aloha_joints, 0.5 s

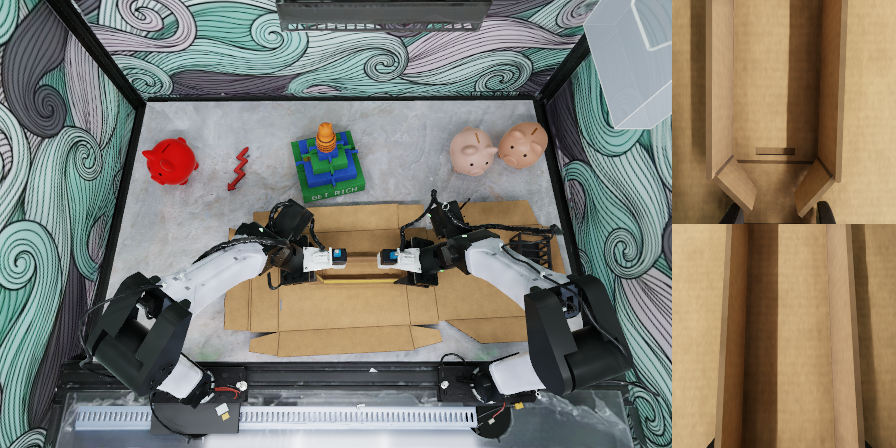R joints 17 97 44 -27 -33 -71, 250 -133 22, 0 57 -82, 100 1 0, 56. L joints -35 100 57 -34 17 49, 244 69 34, 1 -36 -93, -100 -6 2, 35. Camera 39 10 893, 35 0 -94, 0 -100 0
[-0.606, 1.753, 1.002, -0.598, 0.292, 0.863, 0.36, 0.298, 1.696, 0.774, -0.471, -0.584, -1.243, 0.57]

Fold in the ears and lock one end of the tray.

[-0.514, 1.625, 1.035, -0.769, 0.369, 0.668, 0.36, 0.297, 1.701, 0.780, -0.472, -0.592, -1.245, 0.56]
